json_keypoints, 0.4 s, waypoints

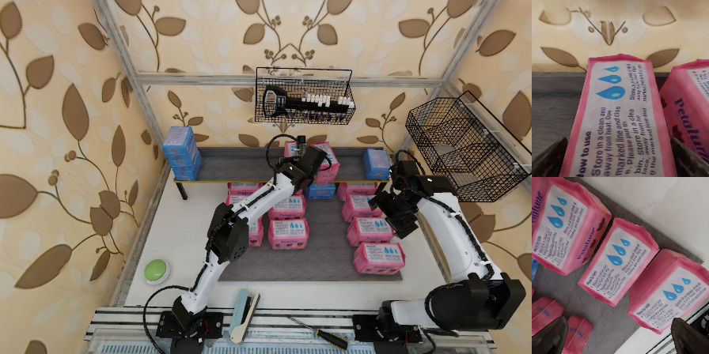R 270 -310 203, 19 -4 -98, -84 -53 -15, 92. L 508 -40 224, 86 2 -50, 1 -100 -1, 92. Camera -123 69 882, 64 1 -77, 1 -100 0
{"right": {"points": [246.4, -305.1, 320.9, 316.6, -280.2, 211.4, 222.9, -339.4, 195.1]}, "left": {"points": [403.8, -41.7, 283.8, 508.4, -95.8, 223.1, 506.8, 16.2, 223.9]}}

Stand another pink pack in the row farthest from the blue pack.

{"right": {"points": [246.4, -305.3, 320.9, 316.7, -280.3, 211.5, 222.7, -339.7, 195.2]}, "left": {"points": [415.2, -41.9, 277.5, 519.6, -95.4, 217.4, 518.9, 13.4, 217.9]}}
